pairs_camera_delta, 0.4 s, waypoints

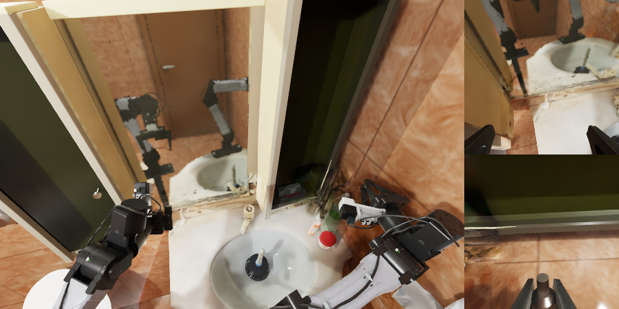R 372 87 583, -11 -66 74, 1 -75 -66, 20. L -240 168 652, -3 -21 98, 100 -2 2, 92. Camera 895, -1 -71 -71

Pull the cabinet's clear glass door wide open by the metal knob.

R: position x=+29 y=-2 z=+4 rotation rx=+0.0 ry=+3.2 rz=+0.7 grip=-12 | L: position x=+0 y=+0 z=+0
